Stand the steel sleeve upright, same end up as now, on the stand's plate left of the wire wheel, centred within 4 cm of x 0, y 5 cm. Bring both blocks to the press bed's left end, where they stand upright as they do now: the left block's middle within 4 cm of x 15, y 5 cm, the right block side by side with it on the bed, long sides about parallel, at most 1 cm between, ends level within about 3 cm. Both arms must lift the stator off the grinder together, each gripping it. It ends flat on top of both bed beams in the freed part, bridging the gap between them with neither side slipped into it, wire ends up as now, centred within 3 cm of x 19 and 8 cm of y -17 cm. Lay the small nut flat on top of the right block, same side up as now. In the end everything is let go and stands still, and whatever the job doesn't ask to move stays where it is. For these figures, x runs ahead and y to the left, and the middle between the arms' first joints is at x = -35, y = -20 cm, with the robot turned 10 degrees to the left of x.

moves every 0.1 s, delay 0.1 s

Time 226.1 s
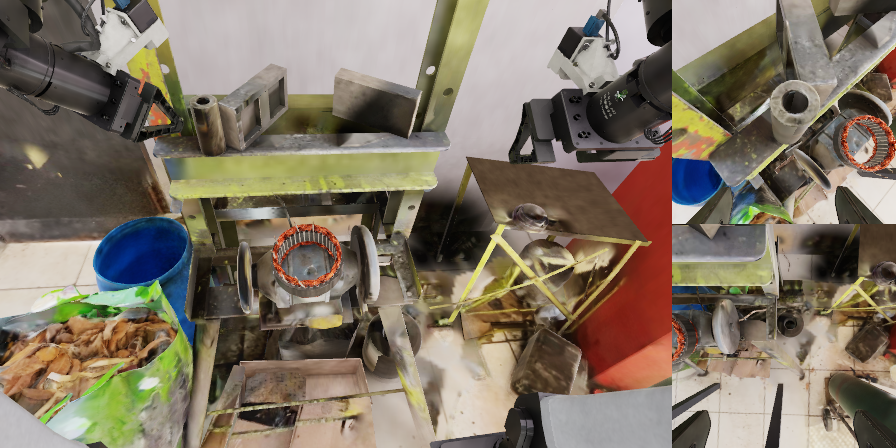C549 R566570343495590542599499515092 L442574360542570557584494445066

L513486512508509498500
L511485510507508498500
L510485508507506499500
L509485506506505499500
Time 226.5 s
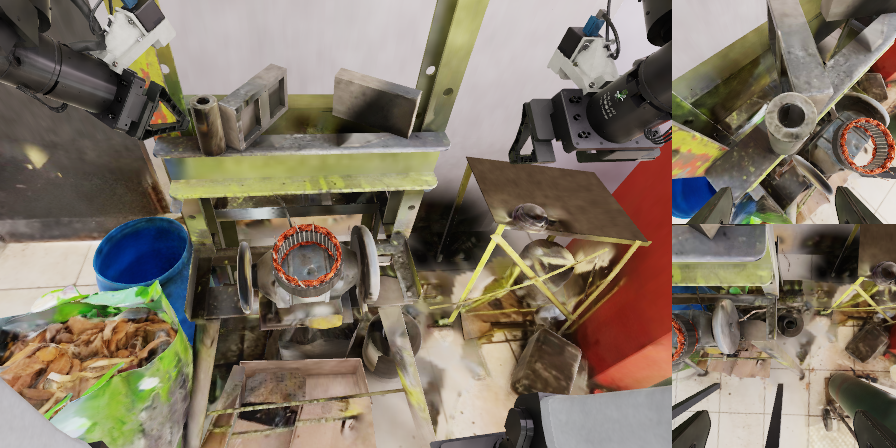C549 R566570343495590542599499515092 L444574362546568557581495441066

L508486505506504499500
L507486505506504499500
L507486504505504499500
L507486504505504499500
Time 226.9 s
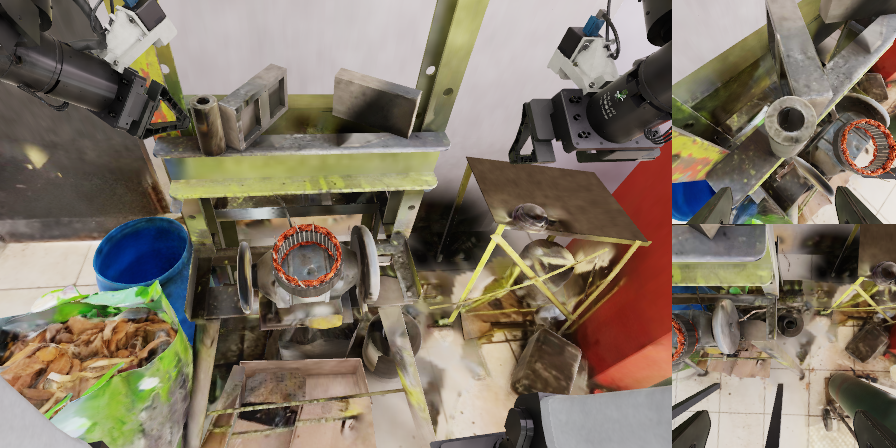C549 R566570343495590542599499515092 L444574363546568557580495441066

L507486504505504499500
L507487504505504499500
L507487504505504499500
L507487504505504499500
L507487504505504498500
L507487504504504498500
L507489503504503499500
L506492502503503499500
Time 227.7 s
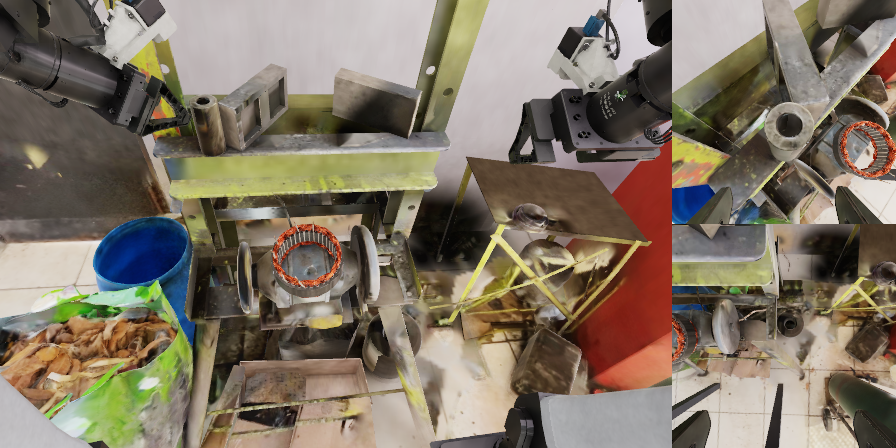C549 R566570343495590542599499515092 L444573363547567558580496440066

L505493502503502499500
L505493502503502499500
L505493501502502499500
L505493501502502499500
L505493501502502499500
L505493501502502499500
L505493501502502499500
L505493501502502499500
L505493501502502499500
L504494501
L502496501
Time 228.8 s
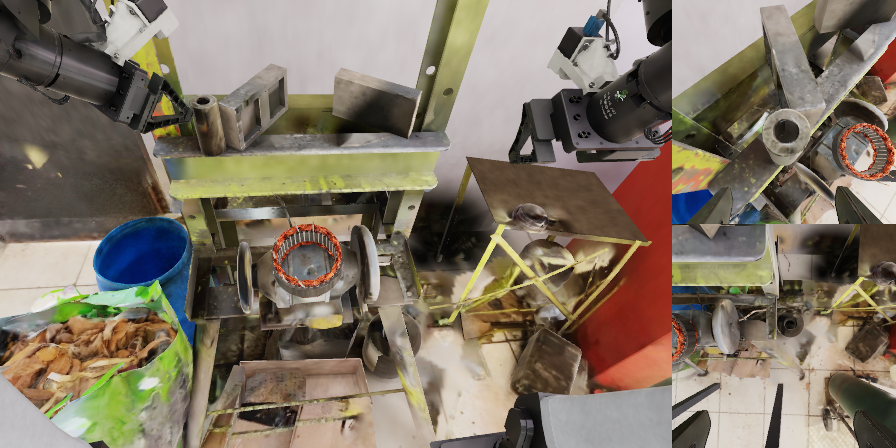C549 R566570343495590542599499515092 L445571364548566558579497439066

L501498501
hold
hold
hold
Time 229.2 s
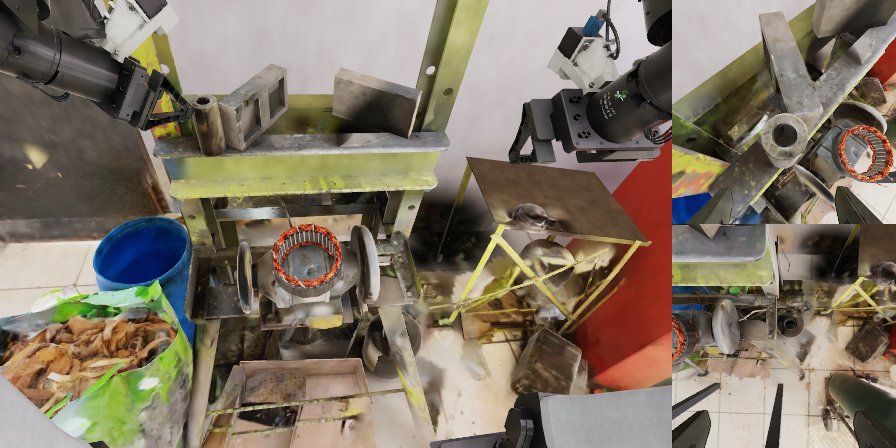C549 R566570343495590542599499515092 L446570364549565558578497438066

hold
L507508507500500500495
L513514512500500500495
L513517513
L509525510496498500492
L504527510495496500492
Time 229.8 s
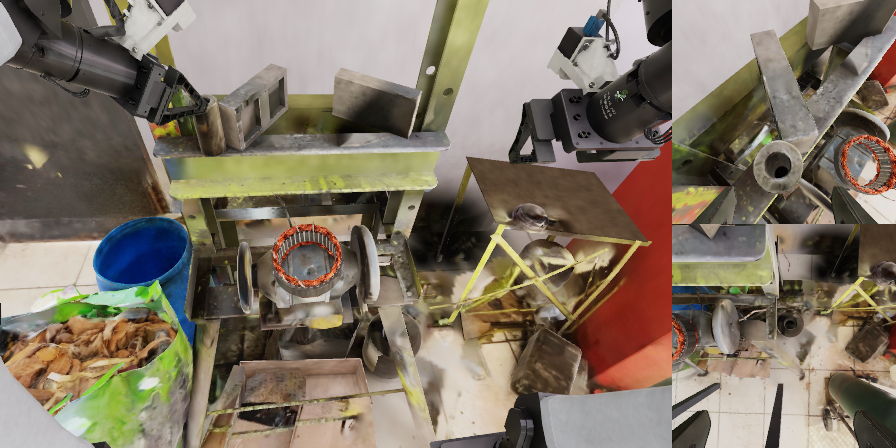C549 R566570343495590542599499515092 L450570368551562560576500435060

L503527508495496500500
L502524506494496500500
L501522505495496500500
L500519504496496500500
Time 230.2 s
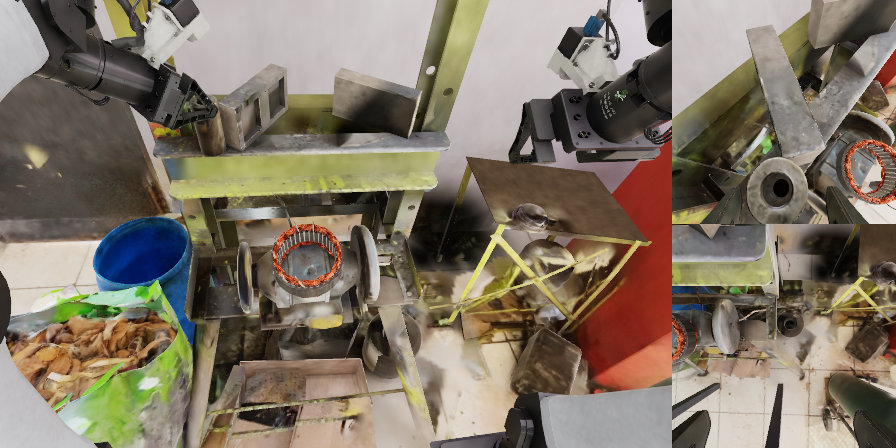C549 R566570343495590542599499515092 L453574371551563559576499435055

L500519503496496500500
L500520503495497501500
L500520504495497501500
L500519504496497501500
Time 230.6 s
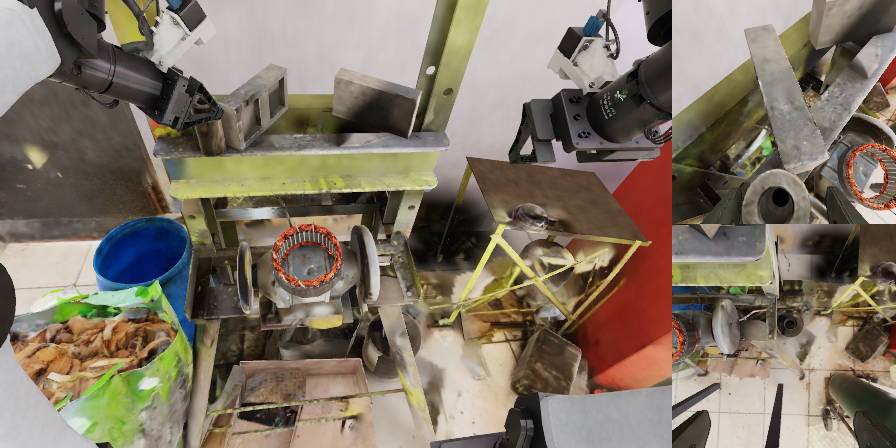C549 R566570343495590542599499515092 L454576372551563559576499435055

L498515503496496501471
L497513500496496500471
L497513499496497500486
L498513498496497500488
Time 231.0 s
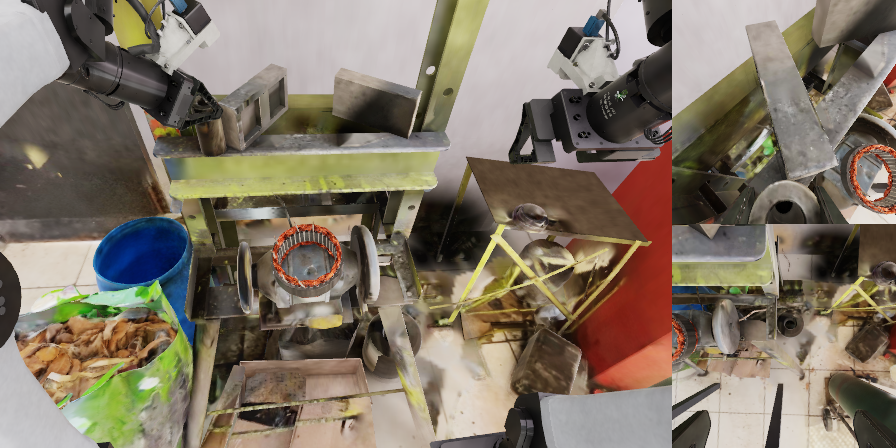C549 R566570343495590542599499515092 L454577373550563559577500436038

L498513498496497500488
L498513498496497500488
L498513498496498500490
L498513498496498500490
L498513498496498500490
L498513498496498500490
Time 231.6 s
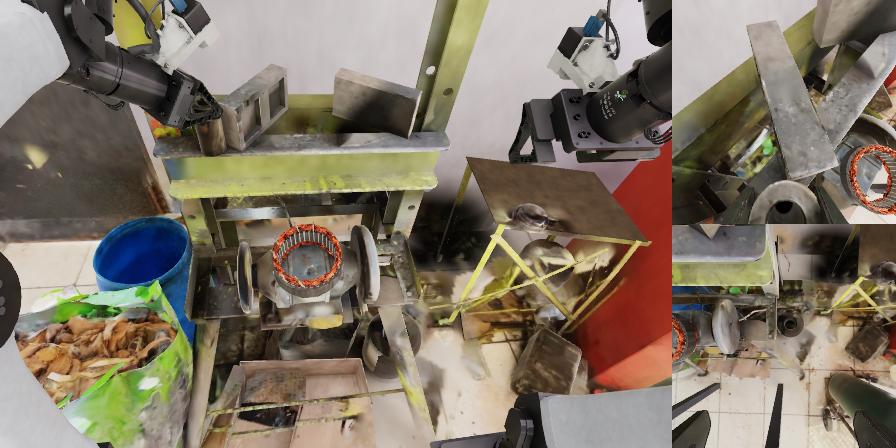C549 R566570343495590542599499515092 L454577374550563559577499436038

L498513498496498500490
L498513498496498500490
L498513498496498500490
L498513498497498500490
L501490496501500499490
L504467494504502498490
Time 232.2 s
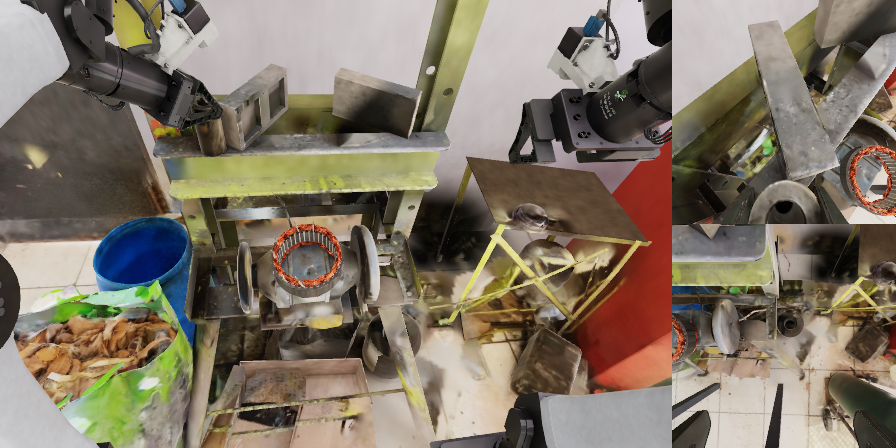C549 R566570343495590542599499515092 L454577374550563560577499437038

L502461481505499498490
L500454472508496498490
L500455476510496498490
L498456465511493499490
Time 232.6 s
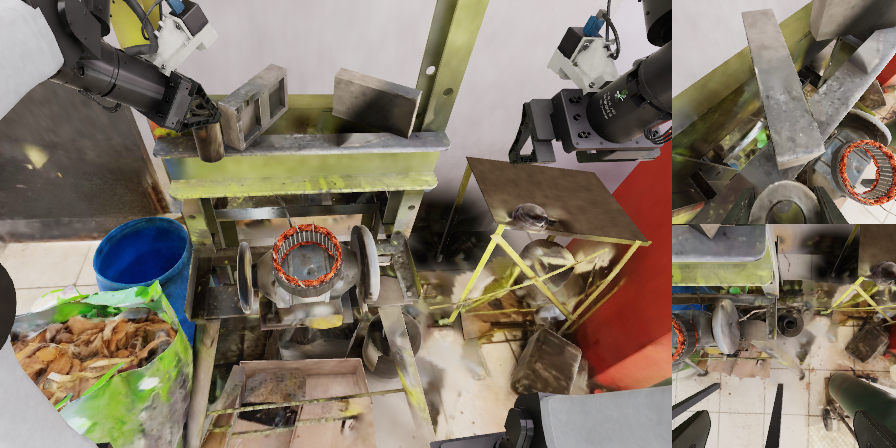C549 R566570343495590542599499515092 L454577369549566557579495439038

L496458459511492499490
L496460457511491499490
L495469463512490499490
L493482467513489499490
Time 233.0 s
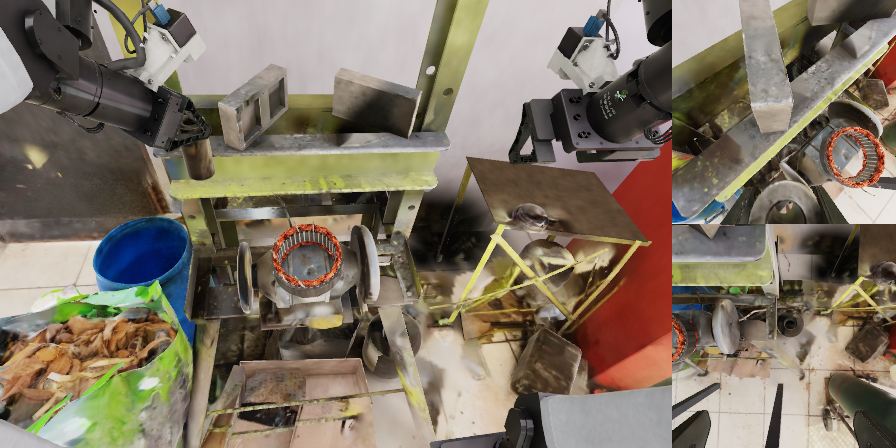C549 R566570343495590542599499515092 L453576359544567560583495444038

L494487474510491498490
L494497482509492498490
L494501492511492499490
L495503493510493499490
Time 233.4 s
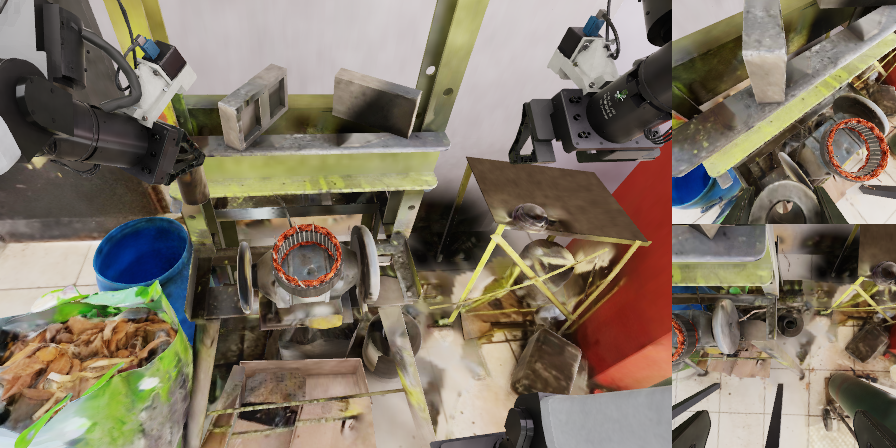C549 R566570343495590542599499515092 L451583351537565566588497453038

L495506495509493499490
L496506500510494500490
L497505502511495500490
L498507502510495500490
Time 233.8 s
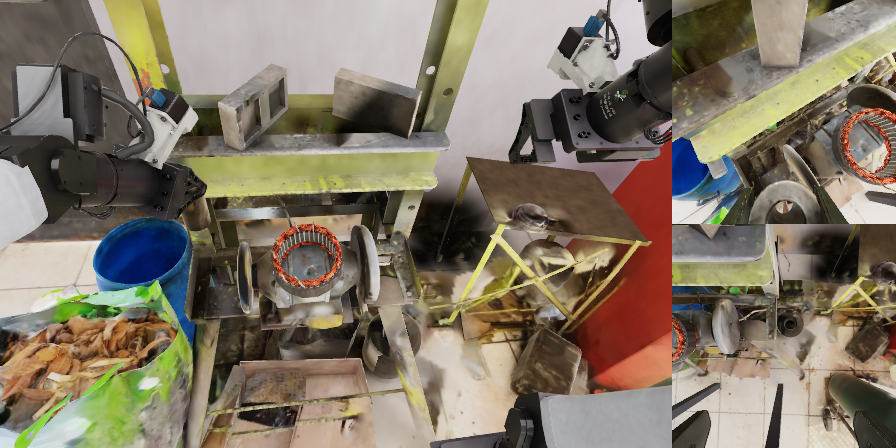C549 R566570343495590542599499515092 L449596350532565569591497459038

L498508503510495500490
L497509504510495499490
L496512505509494499490
L496516507508494499490
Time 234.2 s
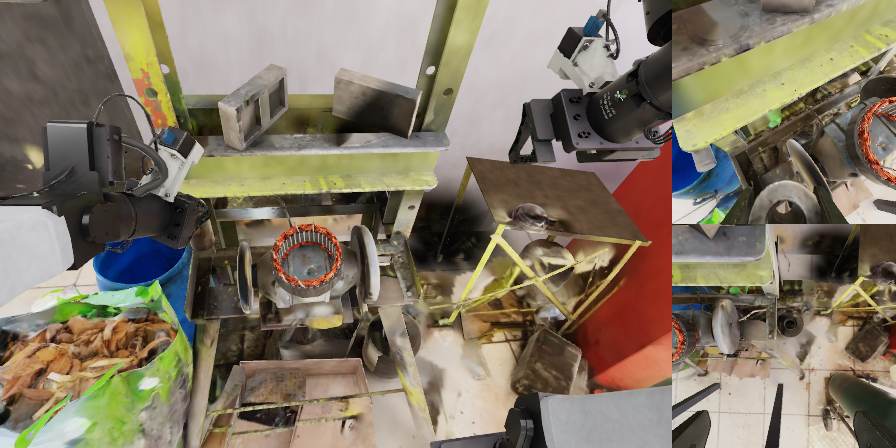C549 R566570343495590542599499515092 L449608349529563572593499464038

L496521508506495500490
L496524508505495500490
L496524509505495500490
L496523511506496500490
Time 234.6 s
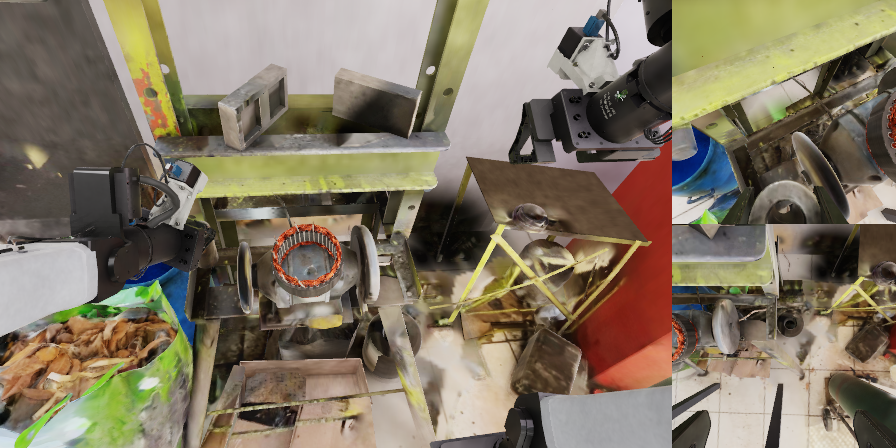C549 R566570343495590542599499515092 L448622349525563574595500468038

L497523512505497500490
L497524513505497500490
L497523513505498500490
L497523514505498499490
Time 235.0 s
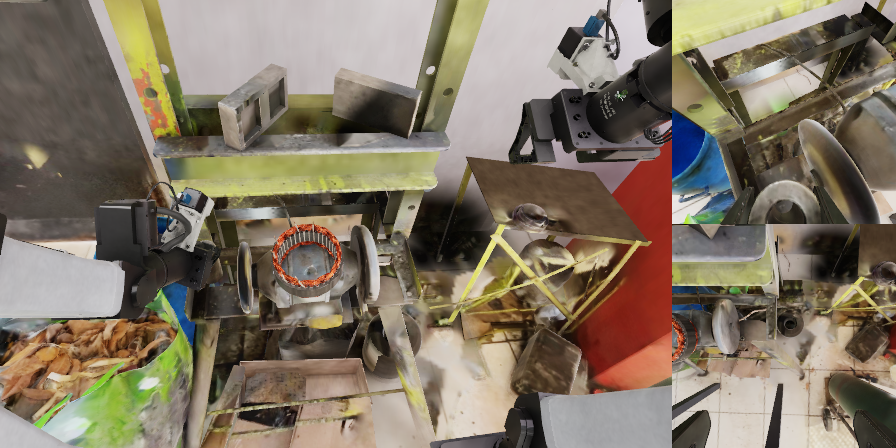C549 R566570343495590542599499515092 L447636350523563574596500471038

L498521514505499499490
L498517514505499500490
L498510513506499500490
L497503514506499500490
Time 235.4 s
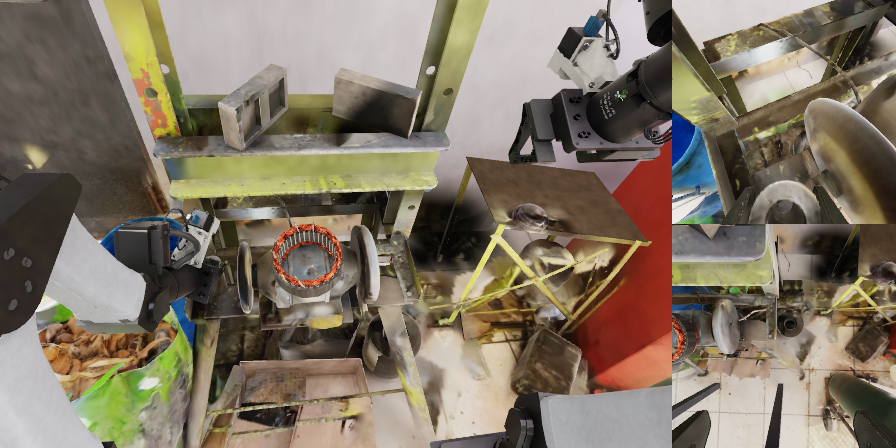C549 R566570343495590542599499515092 L447649352522564573596499472038

L498499514507499500490
L498495515507500500490
L498492516507500500490
L498490516508500500490
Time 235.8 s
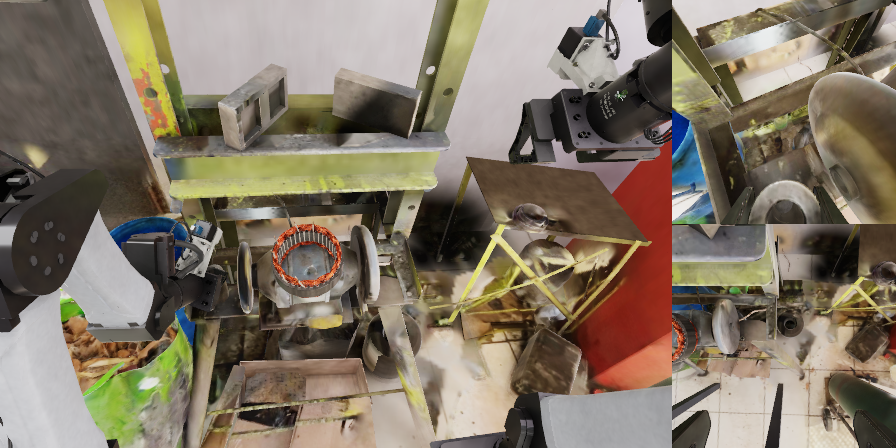C549 R566570343495590542599499515092 L447655351522565573596499472038

L498488519509500500490
L498487519509500500490
L498488519508500500490
L497485520509500500490
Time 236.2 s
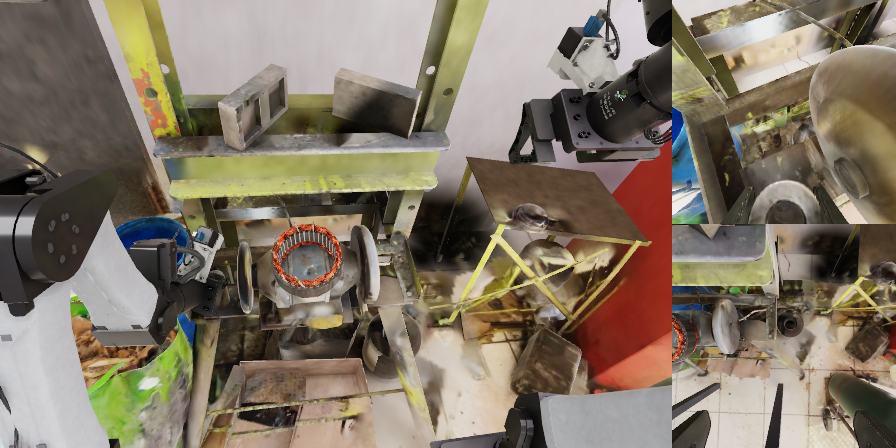C549 R566570343495590542599499515092 L447658350522566572596498472038

L497481522510500500490
L497478523510500500490
L497477523510500500490
L497476523510500500490
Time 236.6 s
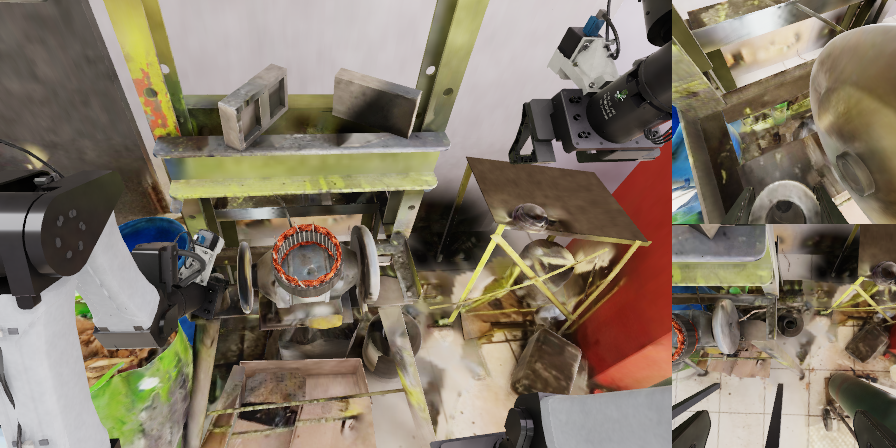C549 R566570343495590542599499515092 L447660350522566571596498472038

L497476523510500500490
L497476523510500500490
L497476523510500500490
L497476523510500500490
L498478520509500500490
L499482514507500500490
L500487508505500500490
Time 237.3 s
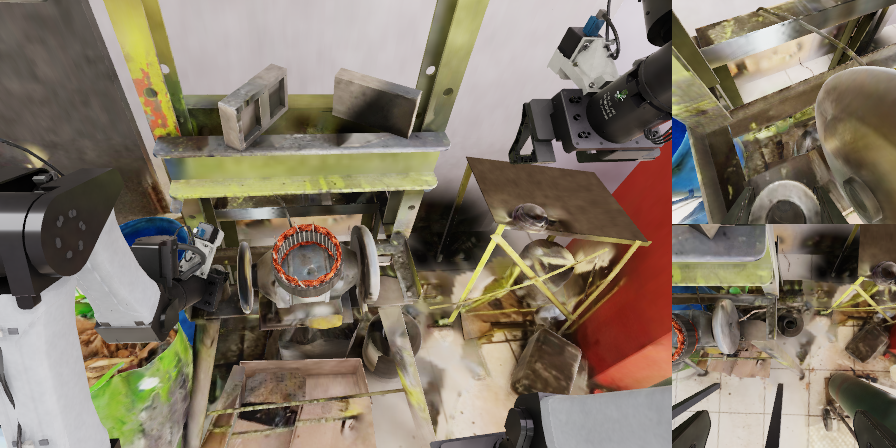C549 R566570343495590542599499515092 L447658353522563574596500472038

L500488506504500500490
L499488506504500500490
L499489505504500500490
L499492504503500500490
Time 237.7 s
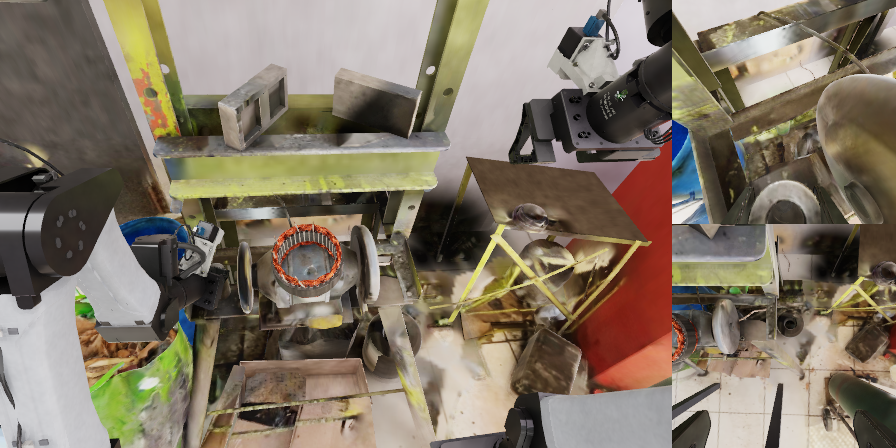C549 R566570343495590542599499515092 L447657354522563575596500472038

L499495503503500500490
L500497502
L500501500
L499507497
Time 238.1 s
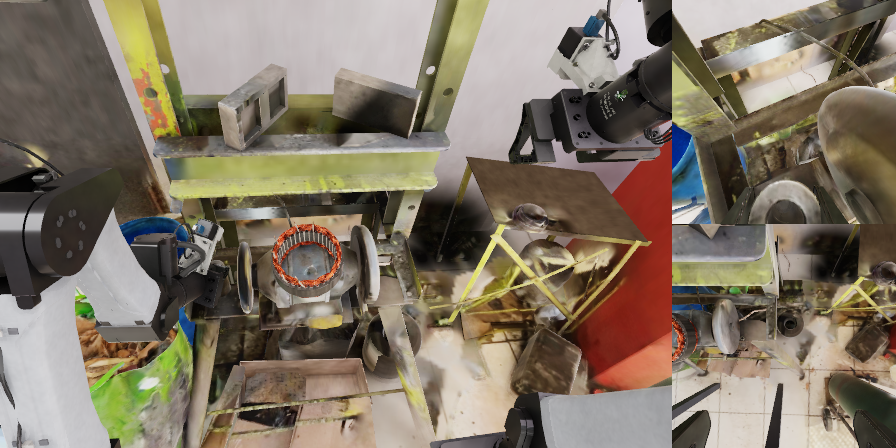C549 R566570343495590542599499515092 L447656355522560577596501472038

L499511494
L500513492497499499490
L500512492
L500511492
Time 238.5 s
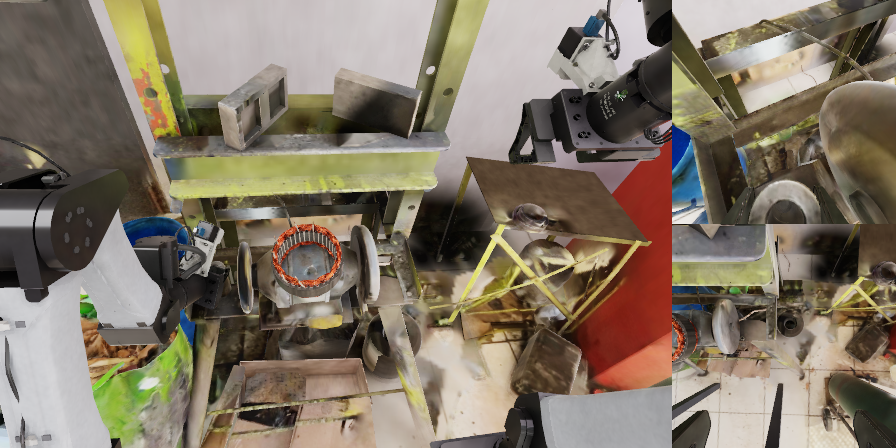C549 R566570343495590542599499515092 L447657355522560577596501472038

L499512491497499500490
L499514489496499500490
L499513489496499500490
L498513488495499500490
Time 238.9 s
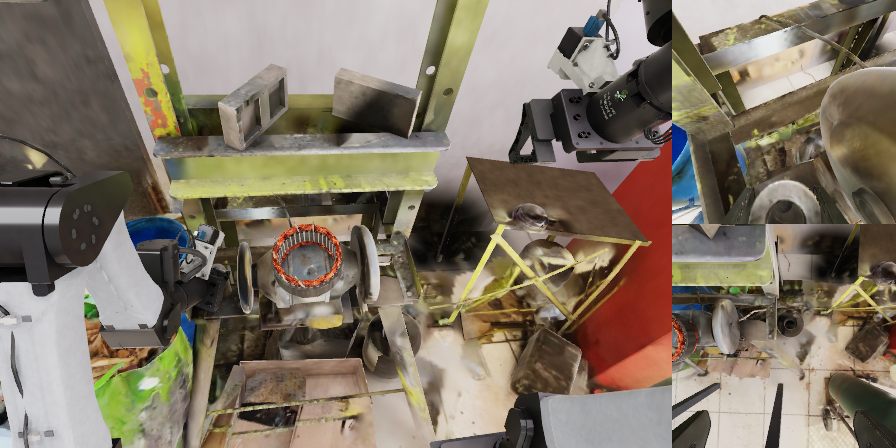C549 R566570343495590542599499515092 L447659355522560577596501472038

L498513487495498500490
L498513487495498500490
L498515485494498501490
L497516484494498501490
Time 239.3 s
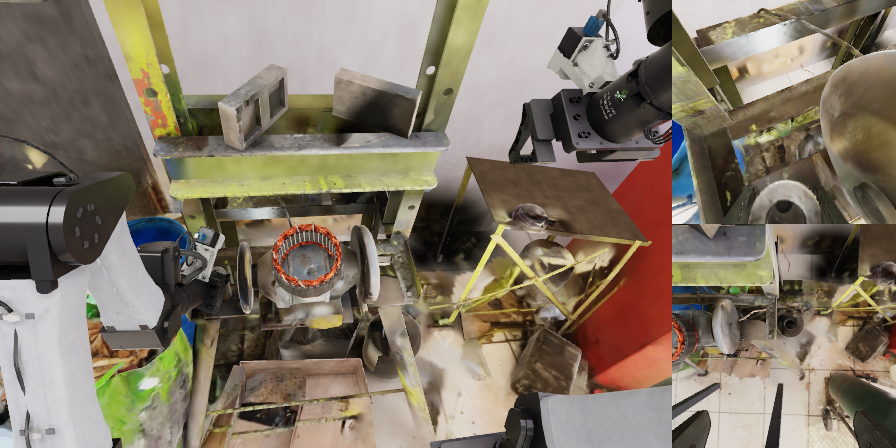C549 R566570343495590542599499515092 L447661354522561576596500472038

L497516484494498501490
L497517482493498500490
L497517482493498501490
L497516483494498501490
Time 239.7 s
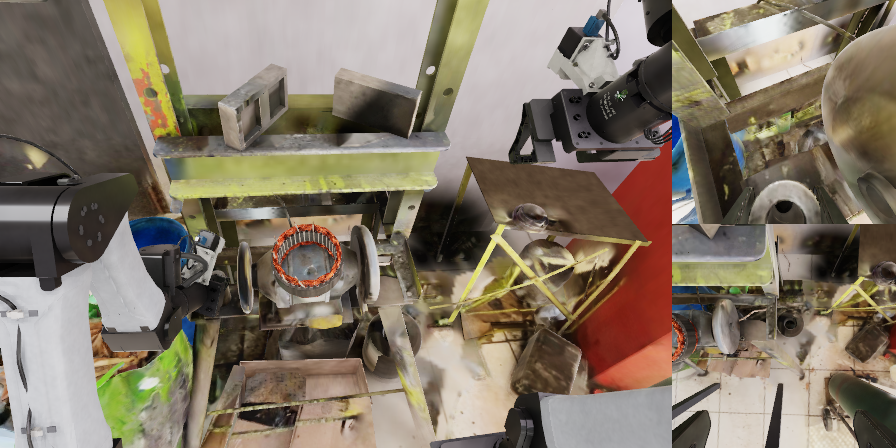C549 R566570343495590542599499515092 L446663353521563575596500473038

L497517482493498501490
L497518481493498501490
L497519480492498501490
L497519480492498501490
L497519480492498501490
L500500500500500500490
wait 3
L499505496498500500522
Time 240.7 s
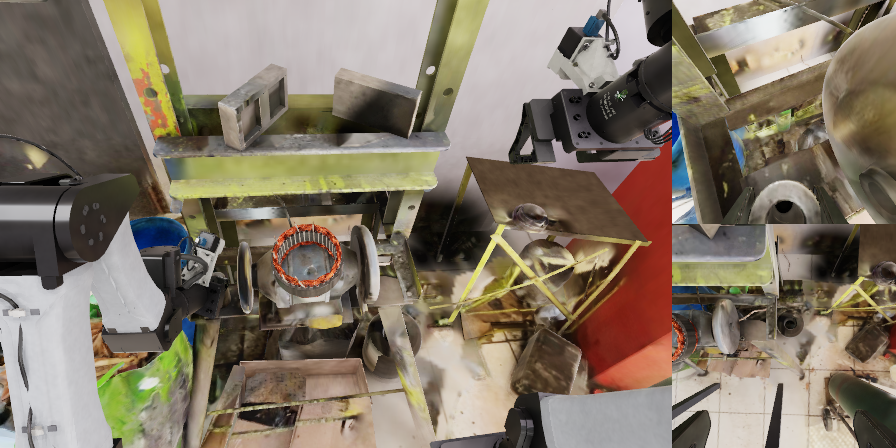C549 R566570343495590542599499515092 L446663353521563575596500473038

L499509492496499500522
L497498486496499500515
L495488478496499500500
L495473473497500500500
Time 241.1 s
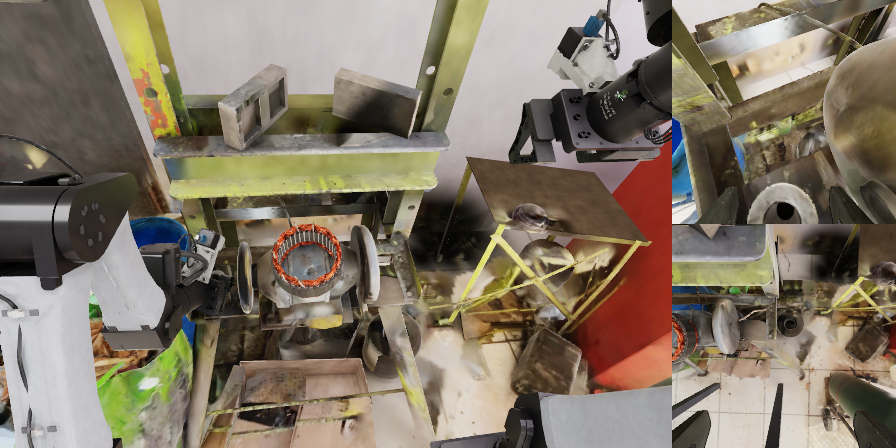C549 R566570343495590542599499515092 L446662354521562576596500473059

L495466471
L497458473497500501500
L501452477497500501500
L504447481497499501500
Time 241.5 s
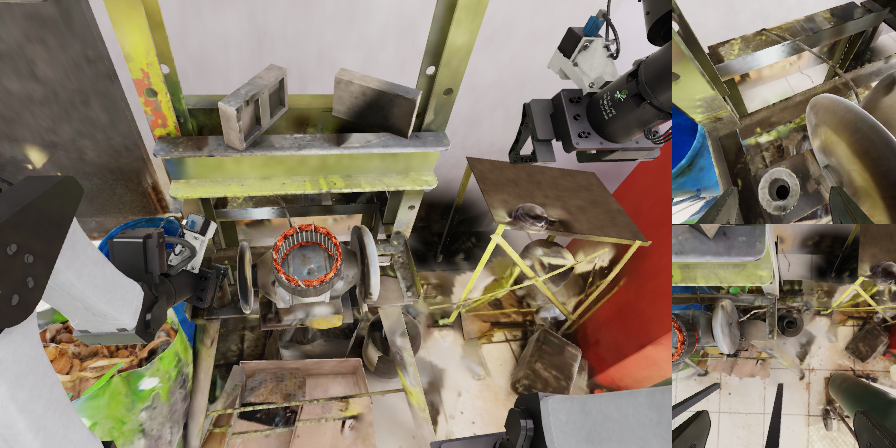C549 R566570343495590542599499515092 L446645350522561576596500472059

L507446483497499501500
L508443491499497501500
L508439498501494501500
L506440501501489500500
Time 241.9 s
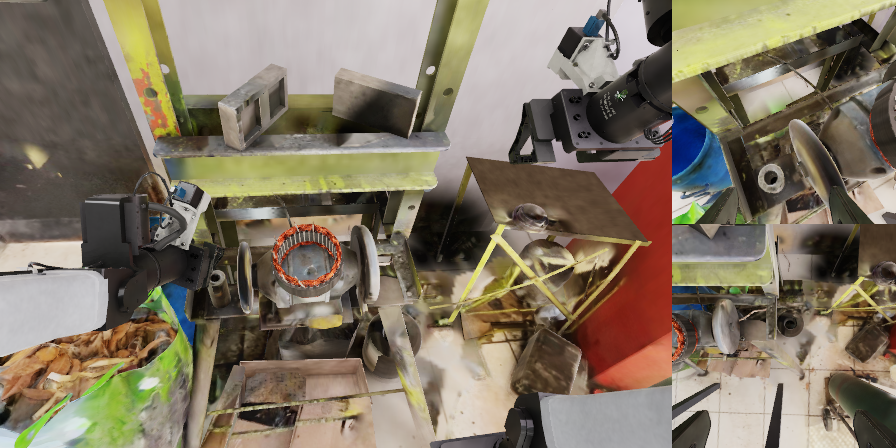C549 R566570343495590542599499515092 L449623346523561575596499471059

L505442502501485500500
L504443504502482499500
L503444505502480499500
L501444505501480499500
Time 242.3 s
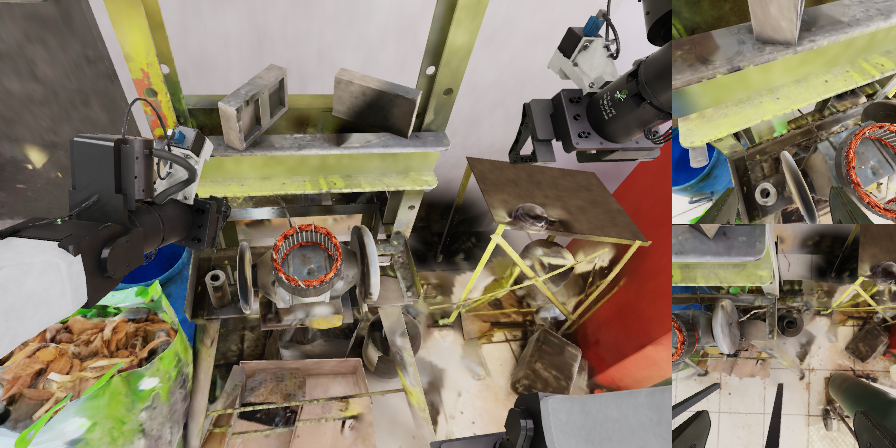C549 R566570343495590542599499515092 L455600348519557580598499478059

L499444506501481499500
L496445509503489499505
L495448512504497499505
L495464516502507500500
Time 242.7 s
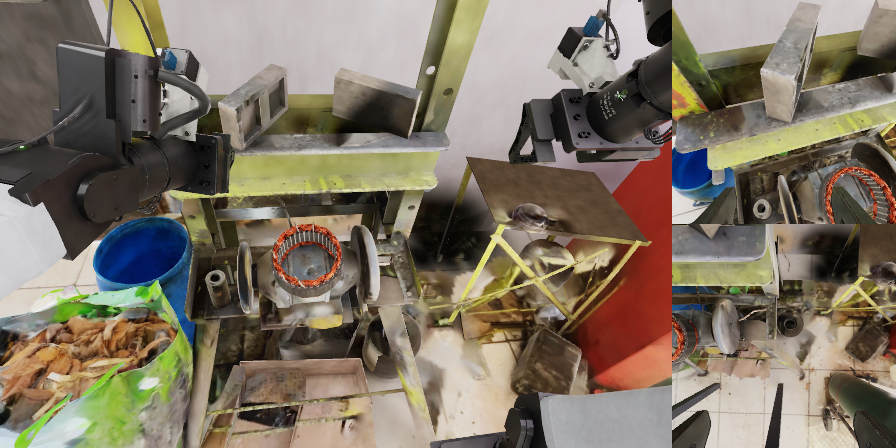C549 R566570343495590542599499515092 L458576350512550586599497488062

L496479521500515501500
L498498527498519502500
L504507529497521503500
L506511527497520502500
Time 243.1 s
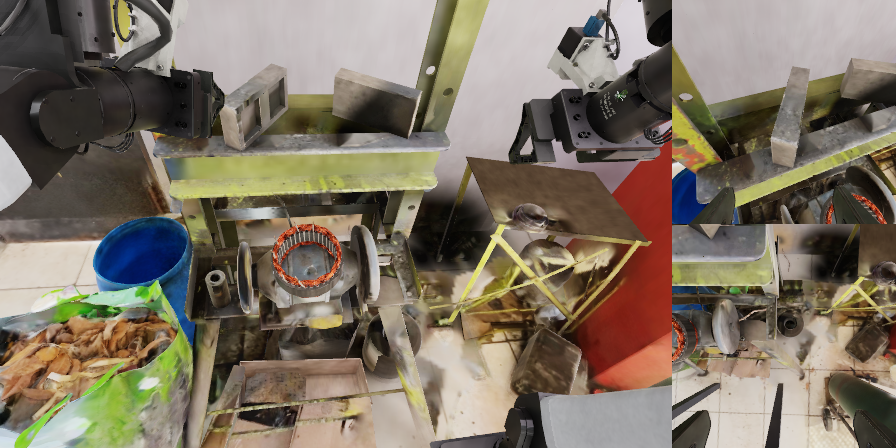C549 R566570343495590542599499515092 L456562357520543588598496480063

L505512519497515502500
L505517514497510502500
L504519512497506502500
L502522514496503502500
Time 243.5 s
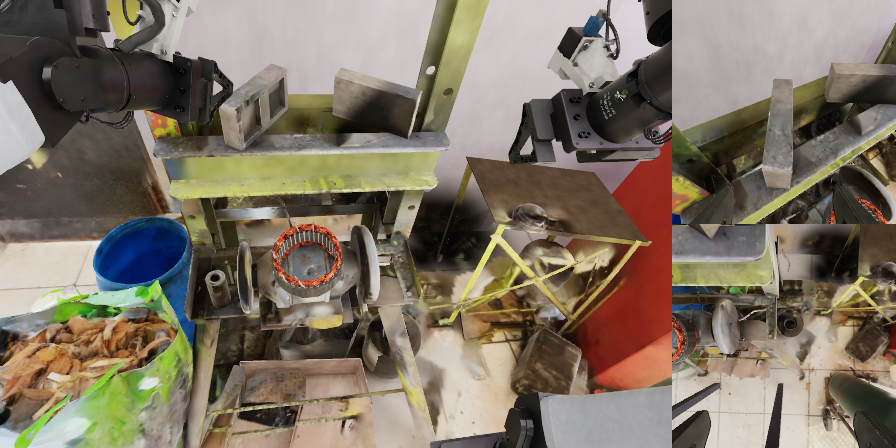C549 R566570343495590542599499515092 L458562364534542584593497463063

L500524513495501502500
L500523512496501502500
L500522511496501501500
L500523510495501501500
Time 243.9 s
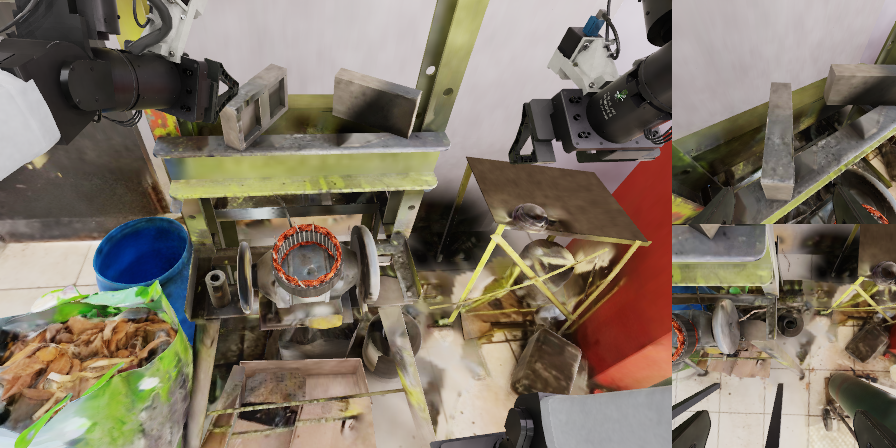C549 R566570343495590542599499515092 L459563367536542584592498461063

L501526510494501501500
L500524509494500502500
L499521506495500502500
L498518505495499502500
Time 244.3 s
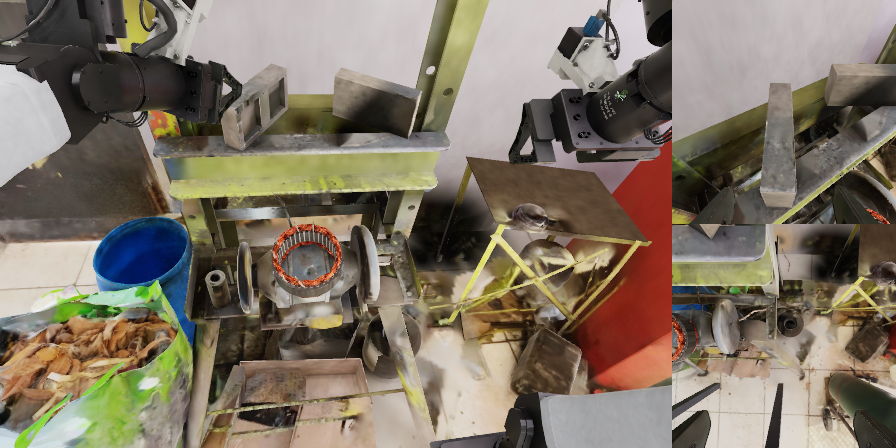C549 R566570343495590542599499515092 L460565370537542583592497460063

L498517504495499502500
L497518504495499502500
L497518504495499502500
L497519504495499502500
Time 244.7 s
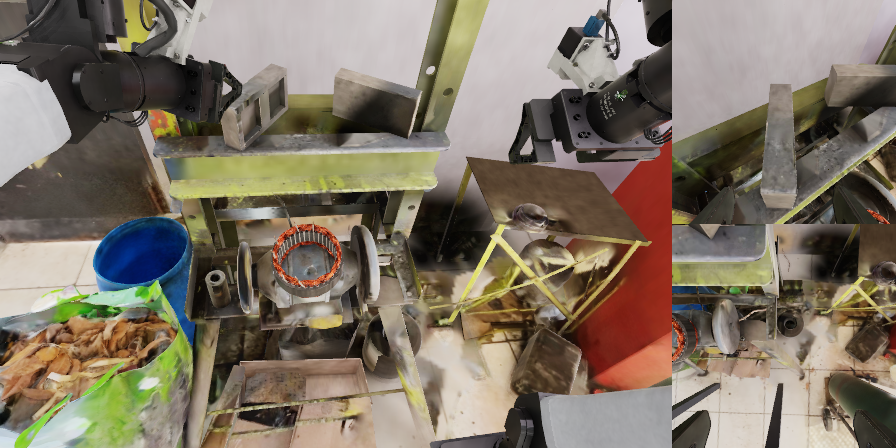C549 R566570343495590542599499515092 L460565370537541583592497460063

L497519504495499502500
L497519504495499502500
L497519504495499502500
L497519504495499502500
L497517503495499502500
L497513501496499501500
L498508500
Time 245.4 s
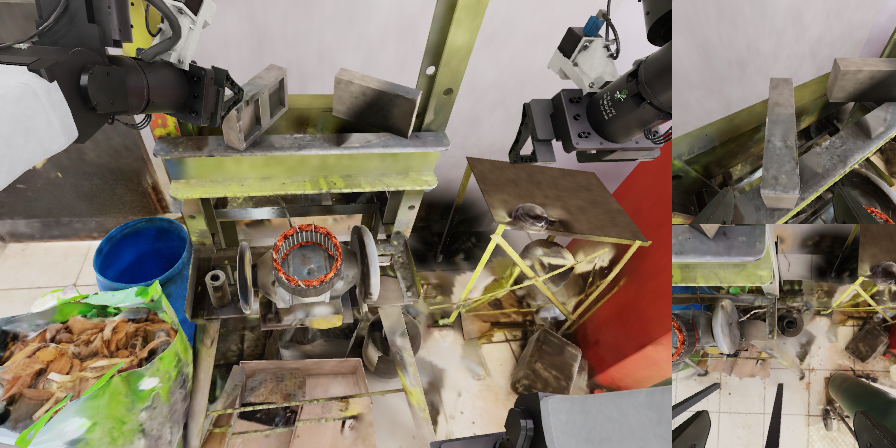C549 R566570343495590542599499515092 L460568371537543582592497460063

L498506499
L498506499
L498506499
L499506499
L499506499
L498505500
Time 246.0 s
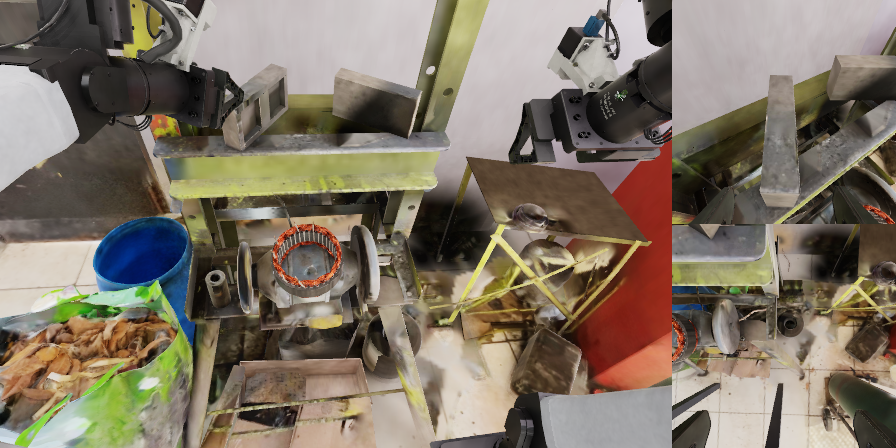C549 R566570343495590542599499515092 L460568371537544582592497460063

L498505500
L498505500
L499505500
L499505500
L499504500
L498504500
L498504500
L499503500
L500503500
L502512509
L505520518
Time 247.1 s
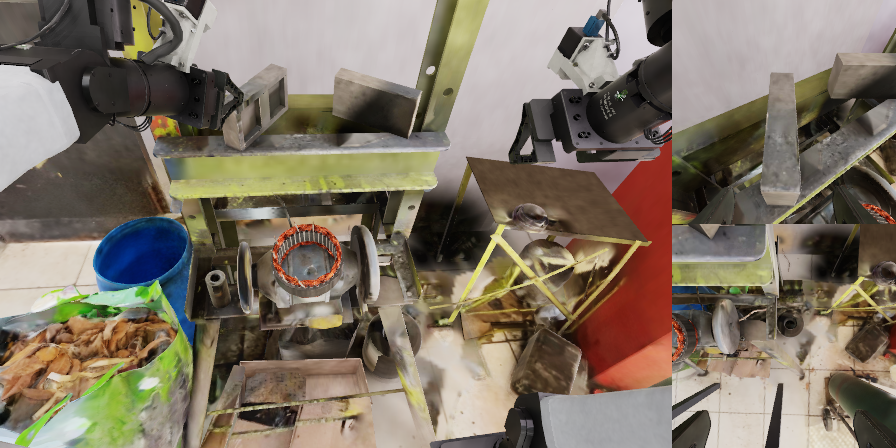C549 R566570343495590542599499515092 L459569371537545582592497460063

L508525524499500500493
L510524522499500500493
L511517517
L510511514500500500495
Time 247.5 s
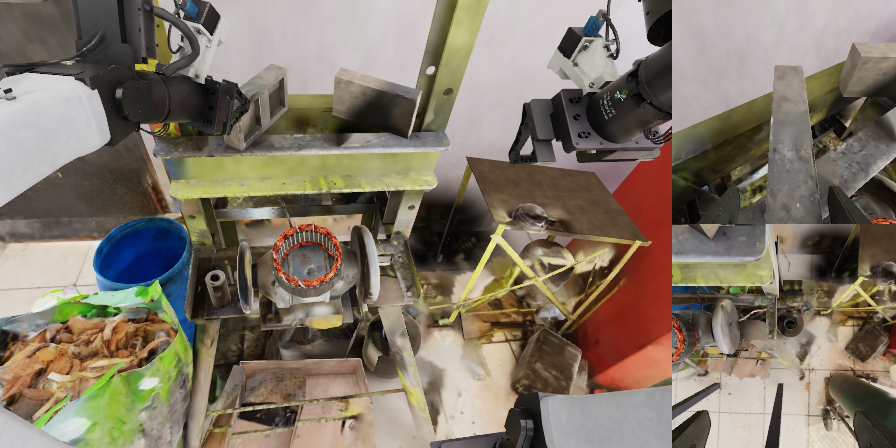C549 R566570343495590542599499515092 L461576378536546581592497460057

L509508512500499500495
L508504512
L507500511
L507498510
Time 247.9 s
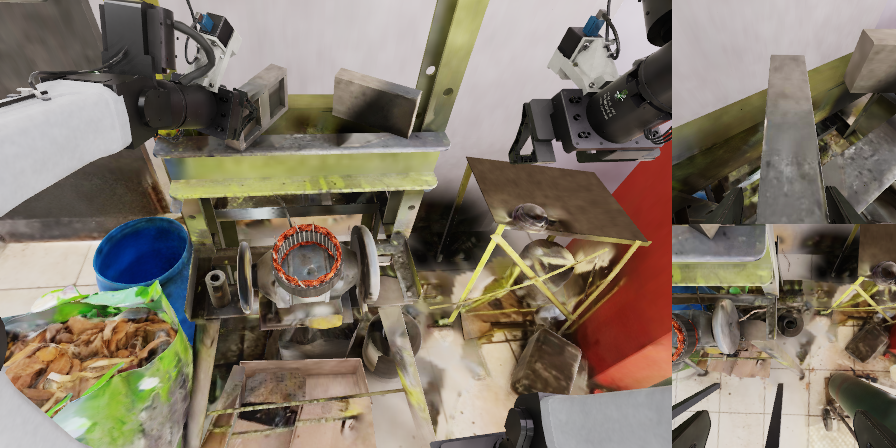C549 R566570343495590542599499515092 L463581382536548580592498460053

L506497507
L506498507
L506498508
L507499509
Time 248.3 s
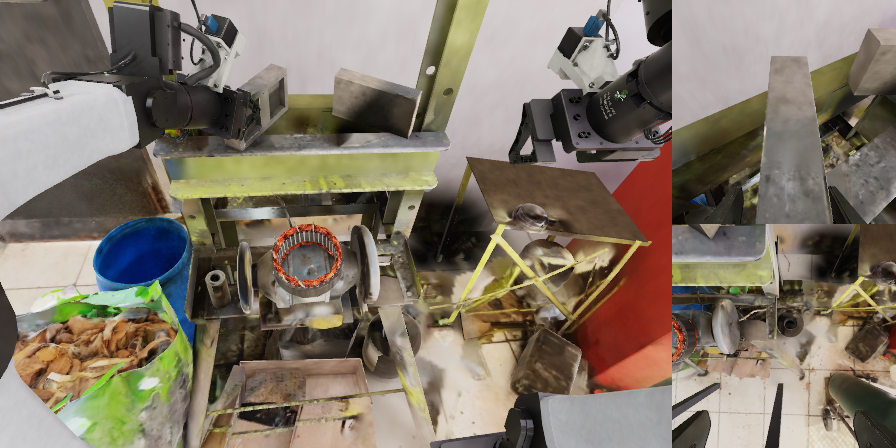C549 R566570343495590542599499515092 L463582384535547581592498461053

L506498507502500498469
L505497505502500498469
L504495503501500498485
L502495503501499498490
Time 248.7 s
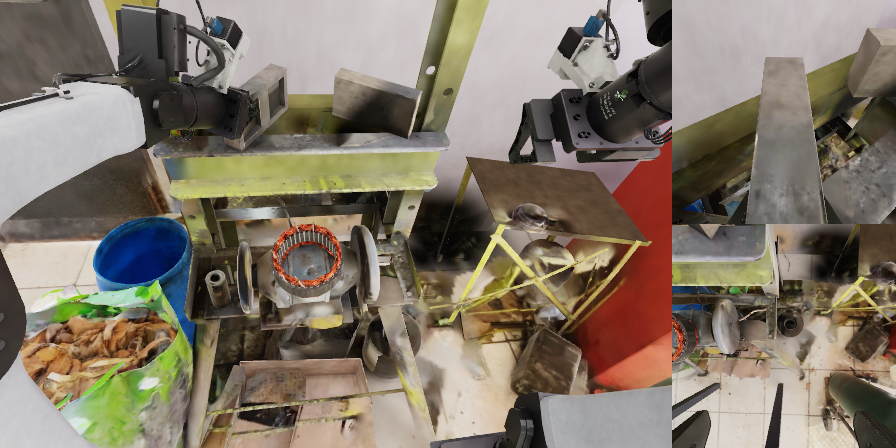C549 R566570343495590542599499515092 L465583385536547580592498460033

L502495504502499499490
L502495504502499499490
L502495503
L502495503
L502495503
L502495503
L502495503
L502495503
L502495503
L502496503
L502496502
L502495502
L491494504502493500490
L481492506503486502490
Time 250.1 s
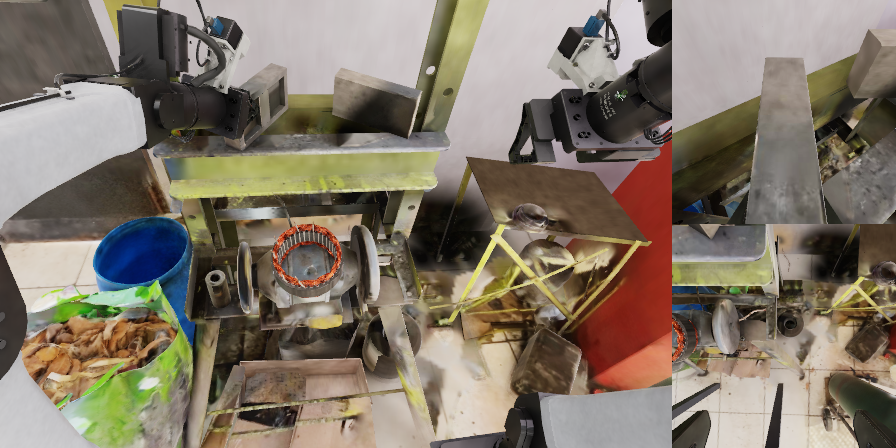C549 R566570343495590542599499515092 L465583385536547581592498460033

L474492506503479503490
L468492505503475504490
L465492503503472503490
L461492500503470504490
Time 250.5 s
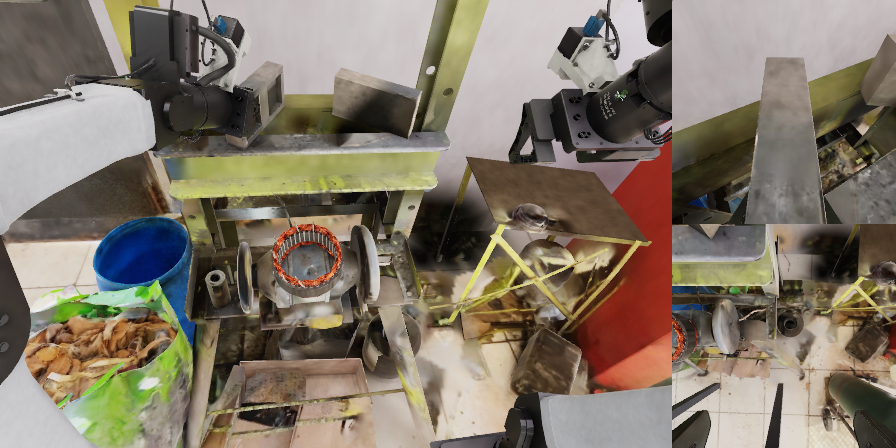C549 R566570343495590542599499515092 L464583386527547584595499470033

L457492498503469504490
L453492495503468504490
L449492493503469504490
L447492491502471504490
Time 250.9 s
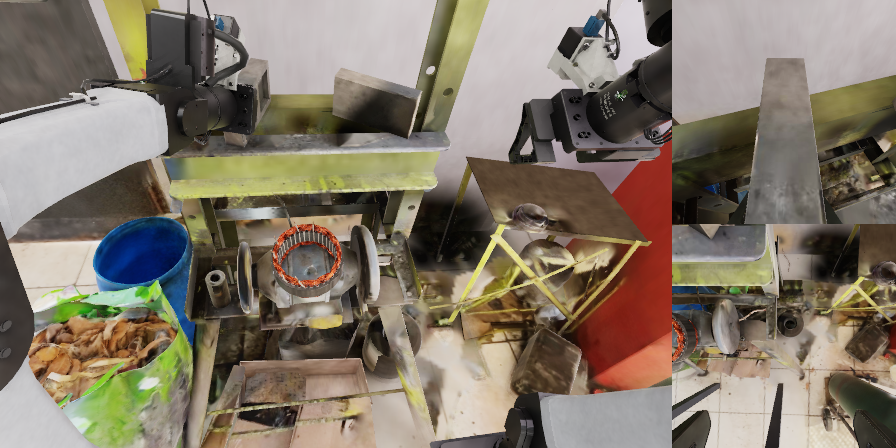C549 R566570343495590542599499515092 L461583387511546588599499488033

L447492490502473504490
L452491490502477505490
L455491489501480505490
L456491489501482505490
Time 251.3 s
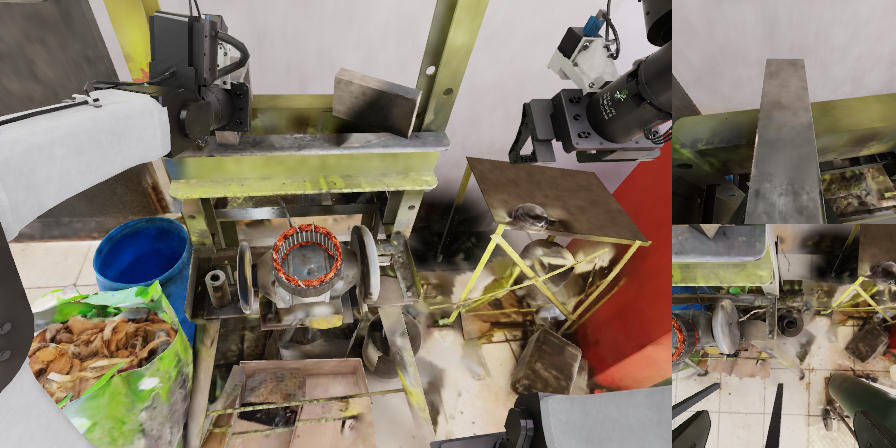C549 R566570343495590542599499515092 L456583387499546589600499502033

L457491488501483505490
L455491488501483505490
L453491488501483505490
L452491487501482505490
